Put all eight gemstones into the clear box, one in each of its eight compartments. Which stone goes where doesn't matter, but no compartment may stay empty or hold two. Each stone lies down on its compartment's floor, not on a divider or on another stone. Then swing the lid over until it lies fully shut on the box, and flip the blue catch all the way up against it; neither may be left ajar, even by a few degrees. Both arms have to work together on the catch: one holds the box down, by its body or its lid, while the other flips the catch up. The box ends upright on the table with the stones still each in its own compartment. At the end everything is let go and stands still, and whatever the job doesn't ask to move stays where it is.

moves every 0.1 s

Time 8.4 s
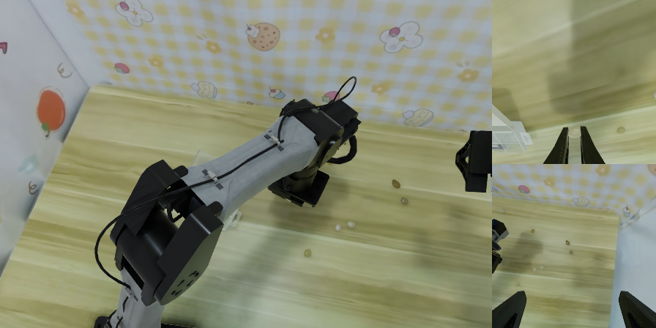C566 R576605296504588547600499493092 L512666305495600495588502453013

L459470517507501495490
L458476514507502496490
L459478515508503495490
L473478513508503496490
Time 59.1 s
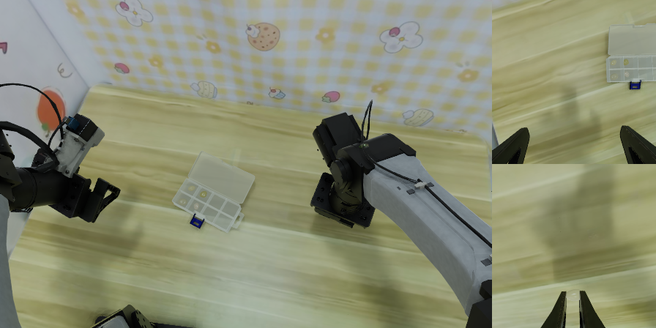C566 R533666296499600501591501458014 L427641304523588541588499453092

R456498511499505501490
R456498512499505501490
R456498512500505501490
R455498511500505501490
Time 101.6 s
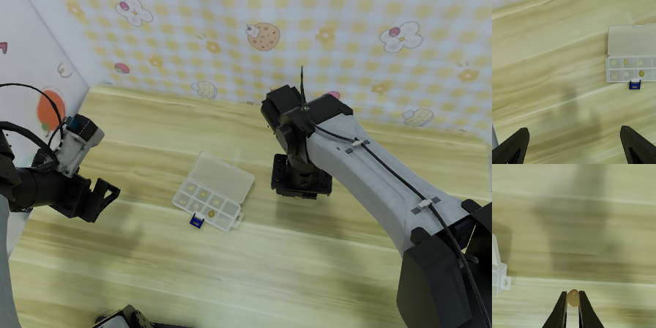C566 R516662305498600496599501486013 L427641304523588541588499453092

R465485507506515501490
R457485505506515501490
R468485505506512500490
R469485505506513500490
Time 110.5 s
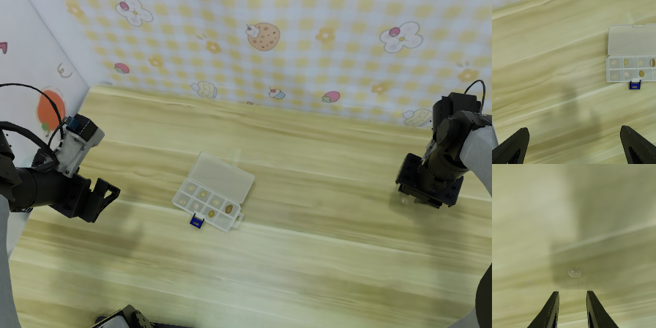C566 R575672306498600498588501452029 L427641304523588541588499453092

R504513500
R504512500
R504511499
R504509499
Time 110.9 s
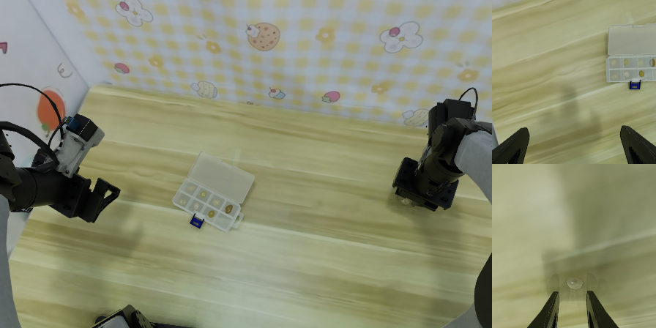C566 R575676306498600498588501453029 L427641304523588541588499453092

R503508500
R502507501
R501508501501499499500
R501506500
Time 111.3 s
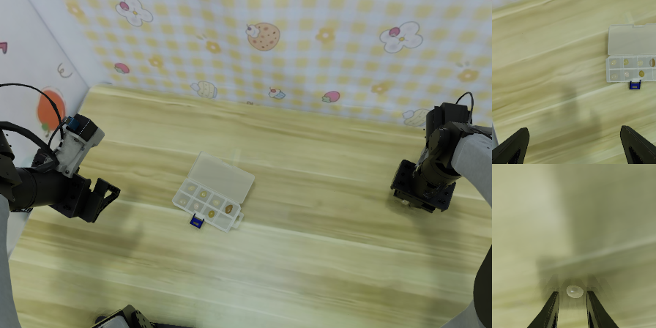C566 R575679306498600499588501453029 L427641304523588541588499453092

R502504500
R502501501
R502501501
R502500501
R502500501
R502500501
R502500501
R502500501
R502500501
R502500501
R502500501
R502500501
R502500501
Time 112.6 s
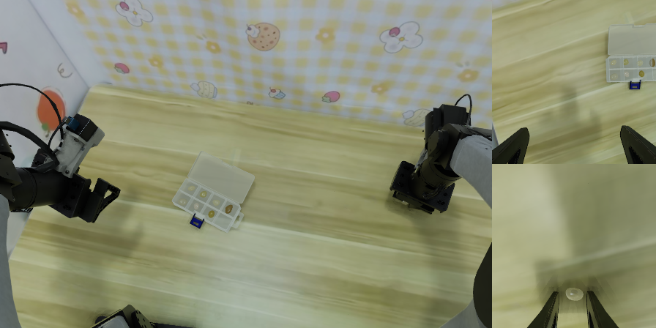C566 R575680306498600499588501453029 L427641304523588541588499453092

R502500501501500499479
R502500501501500499479
R501500499500500500491
R501500498500500500494
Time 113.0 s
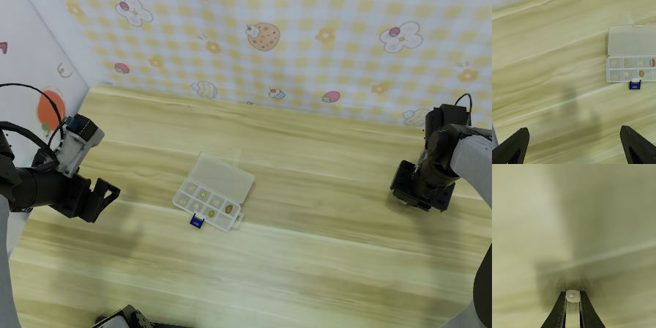C566 R575680306499600500588501453015 L427641304523588541588499453092

R500500499500500500494
R500500499500500500494
R500484499
R500469499
R483459500
R469451511507500499490
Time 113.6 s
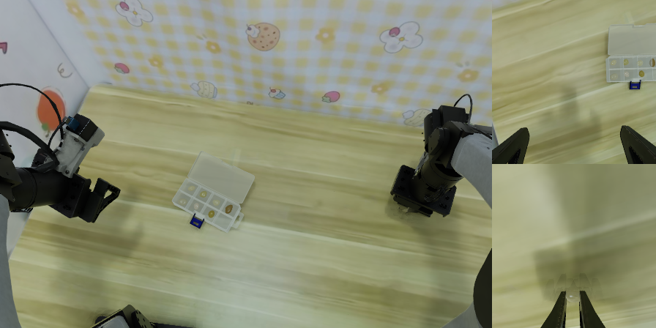C566 R572676302498600492589498454014 L427641304523588541588499453092

R459458515509501499490
R456470512508503500490
R457480508506505500490
R456482504506506501490
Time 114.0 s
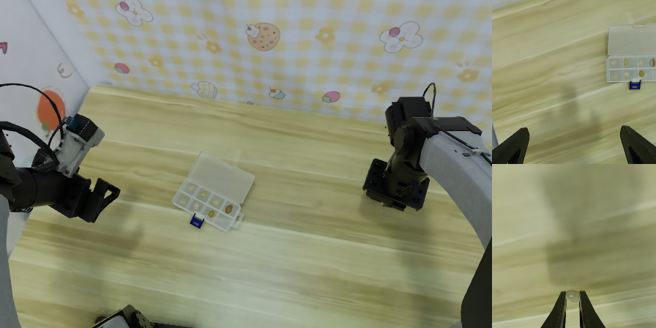C566 R558671303500600496591499458014 L427641304523588541588499453092

R456483502505506501490
R457484499504506502490
R456486498503506502490
R455486498503506502490
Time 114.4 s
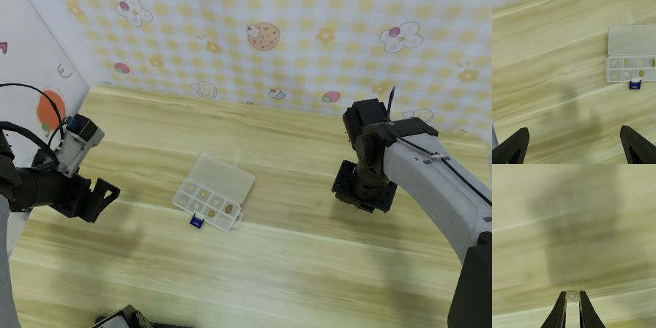C566 R544669302500600498591499458014 L427641304523588541588499453092

R454486499504506502490
R454485500504507503490
R453485502504507503490
R453484504504507503490
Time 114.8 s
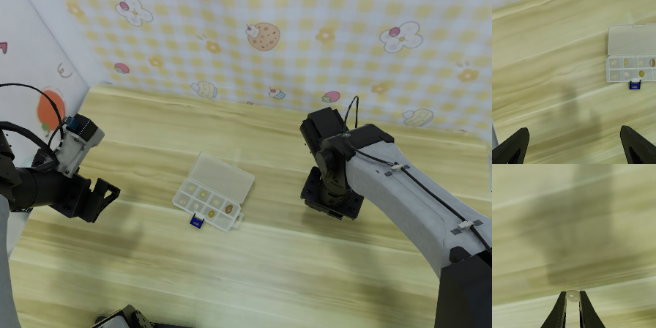C566 R530668299500600499591500458014 L427641304523588541588499453092

R452486504503506503490
R452489502501506503490
R453491501501506503490
R452490502501506503490
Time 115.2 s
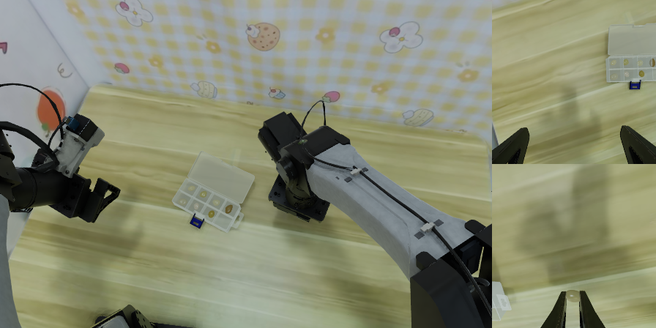C566 R516667298500600501590501457014 L427641304523588541588499453092

R451490501501506503490
R450490501501506503490
R450490500501505503490
R450490500501505503490
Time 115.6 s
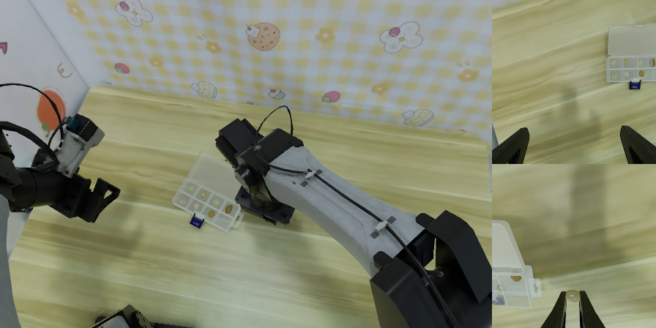C566 R501667297499600501590501457014 L427641304523588541588499453092

R451490499501505503490
R454492499501505503490
R459493499501505503490
R466494500501505502490
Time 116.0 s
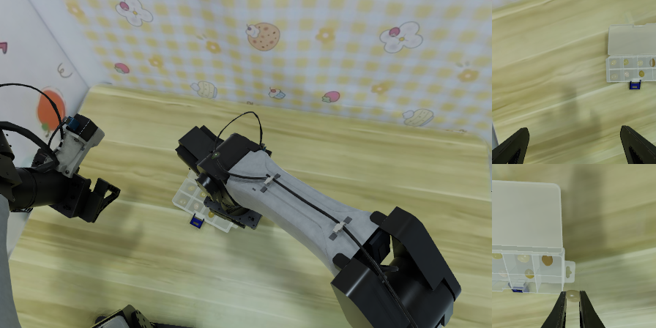C566 R488667296498600502590502456014 L427641304523588541588499453092

R471494500501505502490
R476494501501504502490
R482497501500504502490
R487499502500503501490
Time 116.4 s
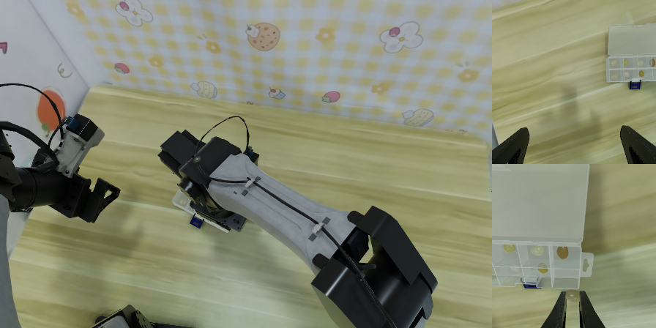C566 R482668295498600502589502455014 L427641304523588541588499453092

R488501502500503501490
R488500502
R488500501
R487500502502502503490
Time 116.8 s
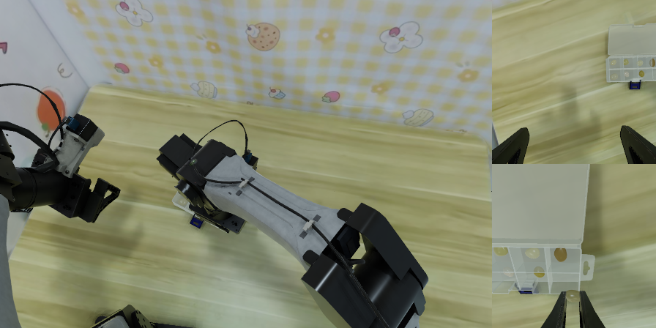C566 R482670295499600501589501454014 L427641304523588541588499453092

R487499503502502503490
R491499501
R493499500
R494498500
R494498500
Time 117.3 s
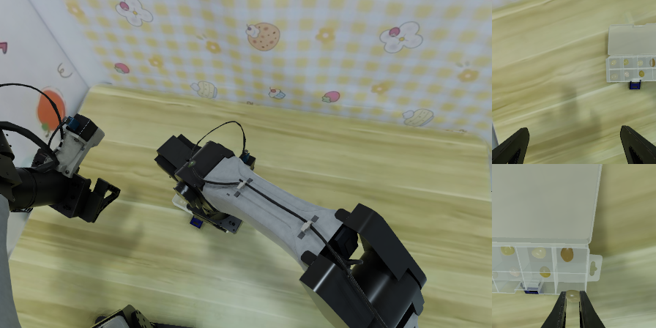C566 R480671295498600502589503454014 L427641304523588541588499453092

R494498500
R494497501
R495497502
R496496502
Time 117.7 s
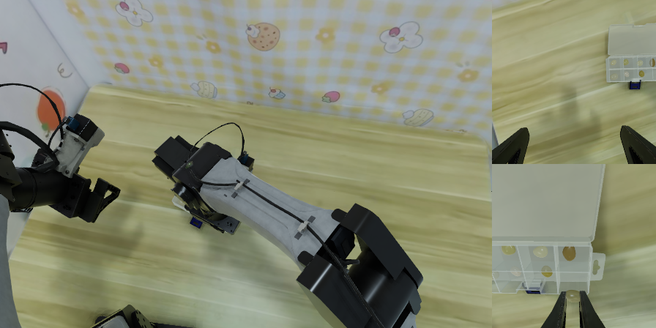C566 R479671295498600502588503452014 L427641304523588541588499453092

R497497501
R498498500
hold
hold
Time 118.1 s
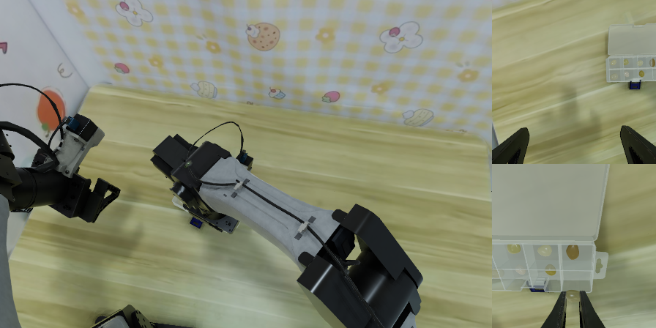C566 R479670296497600503588504452014 L427641304523588541588499453092

hold
R501502499499499499490
R501505499
R501509499498499498490
R503511498497499497490
R503511498497499497490
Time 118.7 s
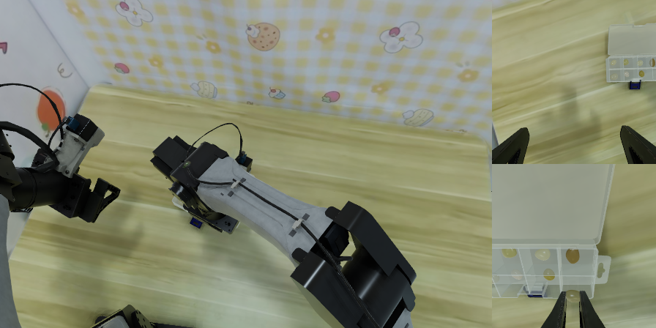C566 R479673296499600501588502452014 L427641304523588541588499453092

R502510498498499498490
R502506498498499499514
R502503498499499499506
R502502499
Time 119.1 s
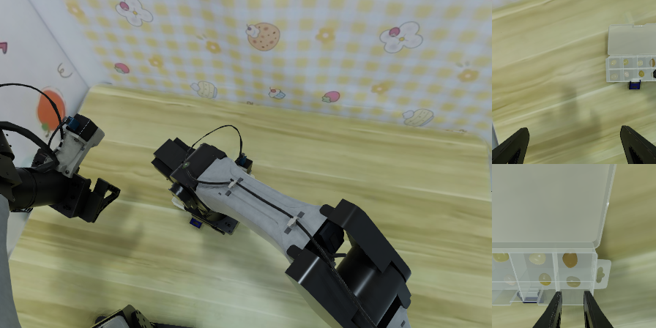C566 R479674295500600500588500452022 L427641304523588541588499453092

R502502499
R501502499
R501502499
R501501499
R500493500501500502500
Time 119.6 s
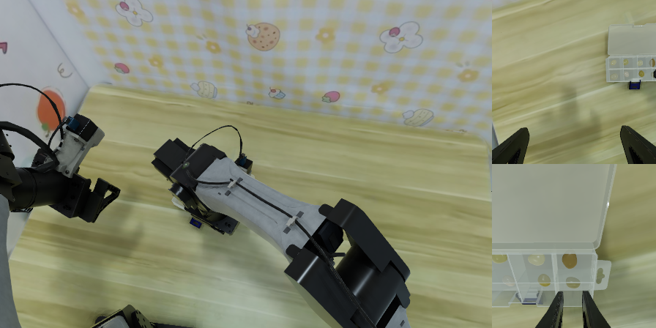C566 R479675295500600500588500452020 L427641304523588541588499453092

R498485502502500503500
R498476503504500505500
R497467505506500508500
R501464508510500514500
R506463510512499518500
R516473508512499520500
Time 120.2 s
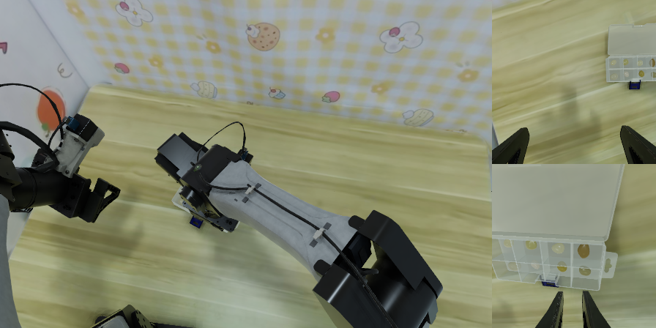C566 R477667298485598510587518454020 L427641304523588541588499453092

R523484508510500519500
R526491506509499518510
R525493504509498519510
R524492504509497520510
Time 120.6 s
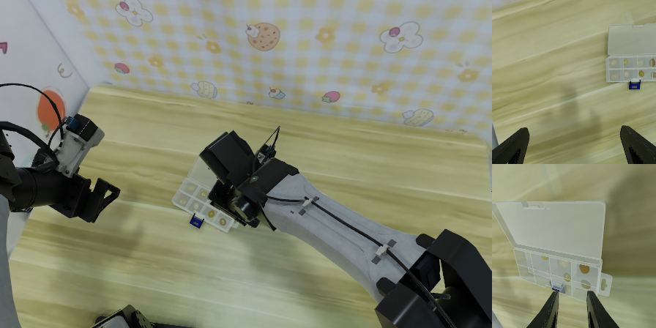C566 R484666303465591523580542456031 L427641304523588541588499453092

R523491503509497520506
R522491502509497520508 L514507503503500499486
R521492501509496520505 L527514505505500499486
R515493497506496513500 L525513501503500498493
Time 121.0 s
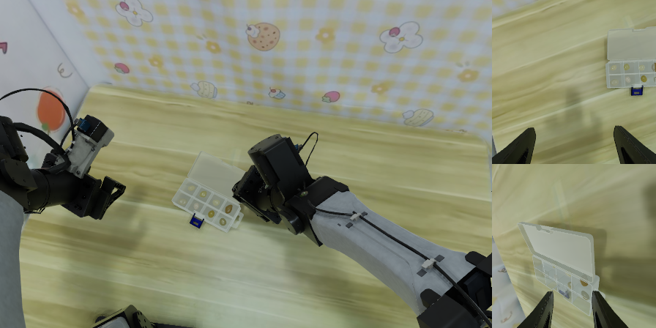C566 R491665307447579532569562462039 L431643306523587544587502451079

R512494495505496512505 L527513499503498497479
R511492498507497513505 L530515503505497498479
R513492499507497514500 L537519501505497497490
R516493499507498515505 L536521500504496497480
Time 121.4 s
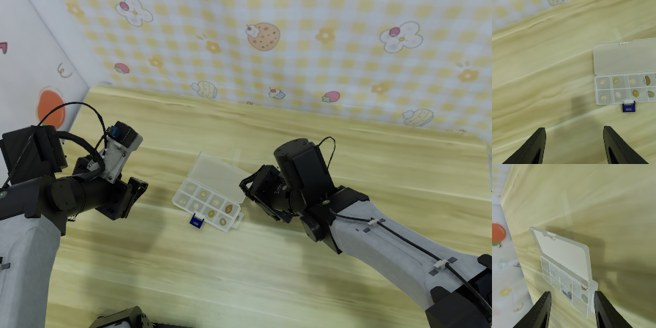C566 R493665309437568537560573467045 L442648308525582552586505449053

R515493499508497516505 L535522500504494497480
R514493496506497514500 L530521500503494497491
R511495496506497514505 L529523499503493498480
R509496497507496515505 L528525501504493498480
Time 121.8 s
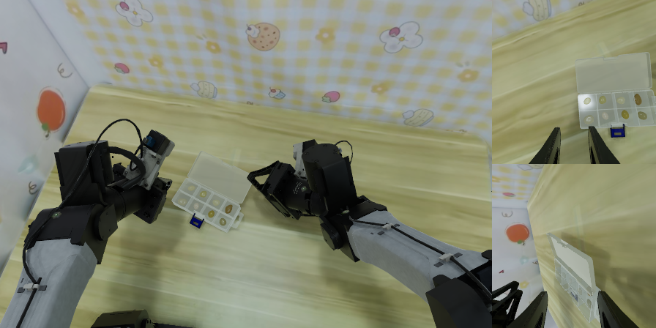C566 R497662313427552544547585477051 L454654310528576558586508449025

R509501495504497514500 L524524499503493498491
R507514494499497509500 L513527496496492500500
R504517494497498507500 L506526496493493501500
R503515497497498505500 L503526497492494502500
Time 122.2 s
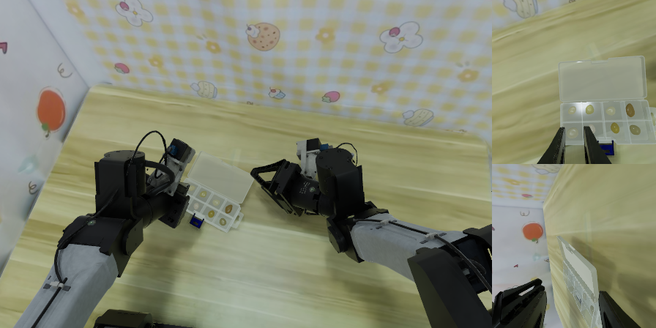C566 R498664315421542545539591483053 L461661310527577558587506452020

R505512495497499504500 L501522496493495502500
R503511496497500502500 L498519496494496502500
R501510497 L497517497494497502500
R500510497 L497517496494498502500
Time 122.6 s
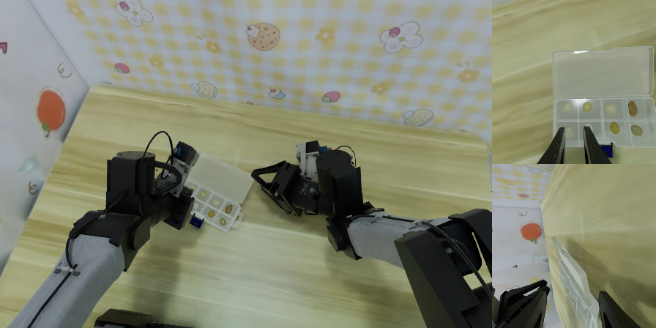C566 R498668315420542544538591481053 L461666309525581553588503453020

R499508499 L497515496495498502500
R499505501 L498513497496498502500
R498505502 L498514497495499502500
R497503503 L498514497495499503500
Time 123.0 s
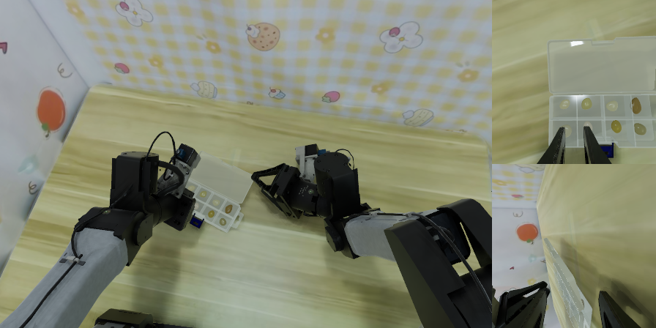C566 R498671315421543543538590479053 L461669308524584549588501453020

R497500503 L498511497497499502500
R498497504 L498506499
R499494504 L498504499
R499494504 L498504499
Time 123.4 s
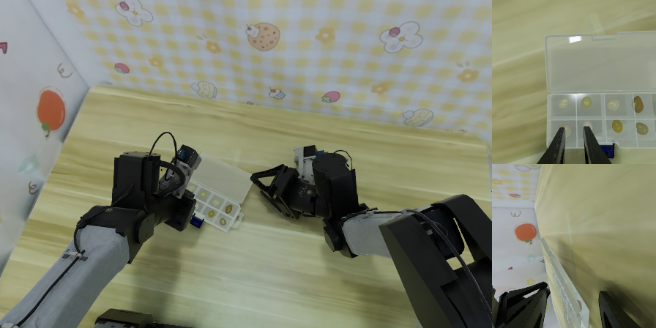C566 R497672315420543542538590479053 L461670308524584548588501453020

R499494503 L498504499
R499494503 L498504499
R500495502 L498504498
R500496502 L499504498
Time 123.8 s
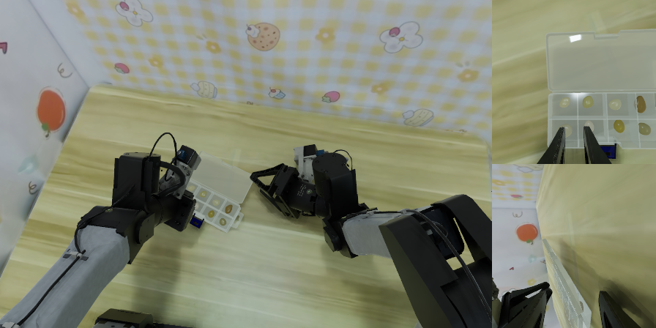C566 R497672315420543543537590479053 L461671308523585548589502454020

R500496502 L500503499
R500497501
R500497501
R500498500
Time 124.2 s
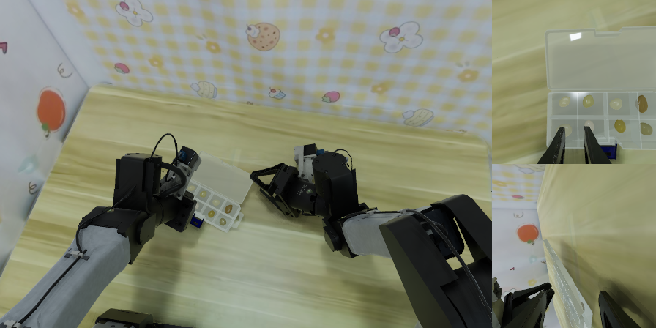C566 R497671316420542543537591479053 L461671308523585548589502454020

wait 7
R495499503 L500505498497500500500
R490499506 L499510496495500501500
R486500509 L499513496494500501500
R486503510 L499513496494500501500
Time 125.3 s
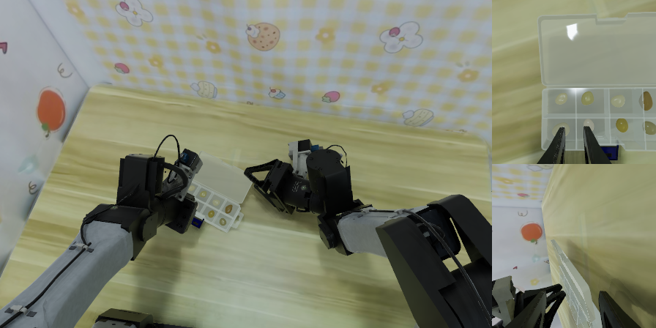C566 R493668317419540544536592483053 L461675306522588543589500454020

R487509509 L500508497496500501480
R488514508497501499500 L500503499498500500480
R492514505497501499500
R497513502497500499500
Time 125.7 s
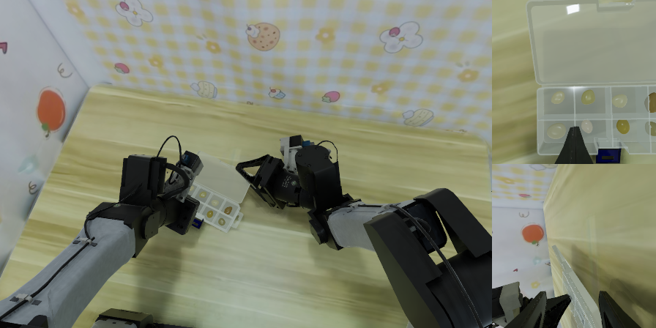C566 R490669320420540544536592483053 L460676306521589541589500454001

R500504502497500499500
R500495502497500499500
R499487500
R498477498
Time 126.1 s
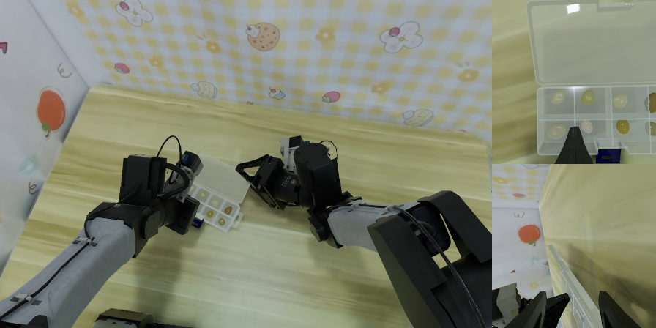C566 R490668319420543543537590479053 L460676306521589541589500454001

R495471495
R492472492
R490477488
R490483485
